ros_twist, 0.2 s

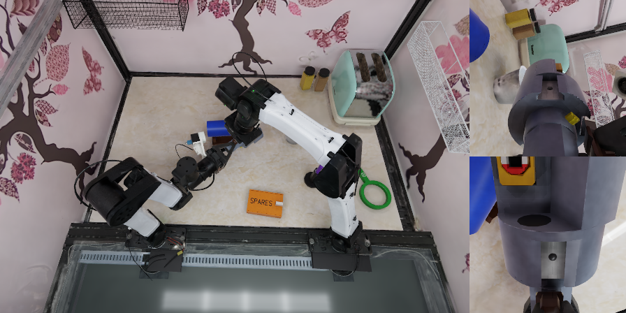R 288 34 196, 14 19 -97, -71 -67 -23, 11. L 276 58 153, 70 -71 -3, -14 -19 97, 34. Camera -130 20 875, 46 3 -89, 3 -100 -2

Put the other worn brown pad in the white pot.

right_twist: {linear: {x: -0.006, y: -0.017, z: 0.048}, angular: {x: 0.00, y: 0.00, z: 0.00}}
right_gripper: {position: 0.006}
left_twist: {linear: {x: 0.005, y: 0.001, z: 0.003}, angular: {x: -0.01, y: 0.00, z: -0.02}}
left_gripper: {position: 0.000}
